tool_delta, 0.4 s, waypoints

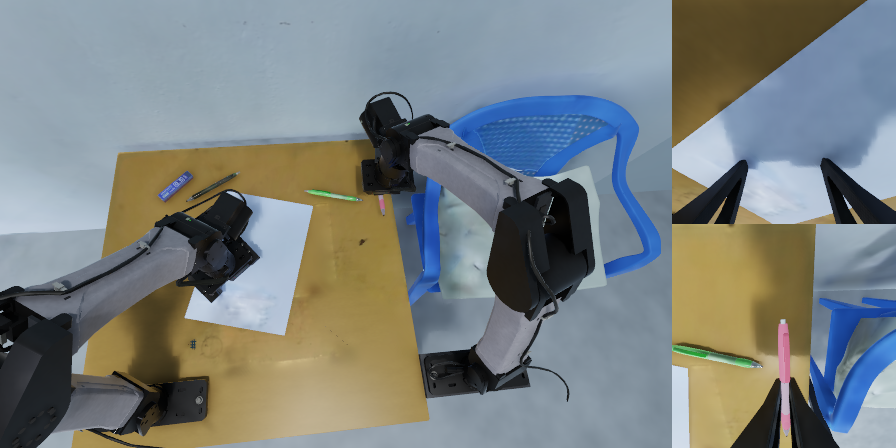R 130 670 351, -1 98 19, 100 -1 8, 9. L -188 717 160, 1 100 1, 69 -1 72, 78. Camera 729, 4 93 36, 100 -5 0

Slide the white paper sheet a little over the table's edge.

R500500500500500500491 L544453502507503547501
